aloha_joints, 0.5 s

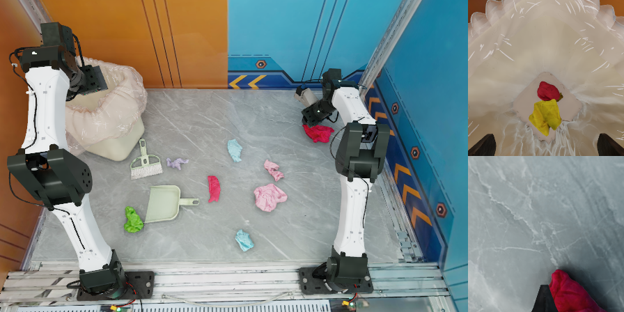R joints -5 141 125 -58 -17 -35, 544 -300 48, 28 26 -92, 56 -83 -6, 0. L joints 9 120 134 -70 -7 -12, 499 410 263, 51 22 -83, 40 -92 0, 86. Camera -110 1 851, 53 -3 -85, -3 -100 2
[0.166, 2.103, 2.335, -1.226, -0.125, -0.204, 0.93, -0.085, 2.463, 2.177, -1.009, -0.290, -0.617, 0.00]

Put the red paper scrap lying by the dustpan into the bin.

[0.160, 2.074, 2.348, -1.196, -0.125, -0.201, 1.00, -0.085, 2.463, 2.177, -1.008, -0.290, -0.617, 0.00]
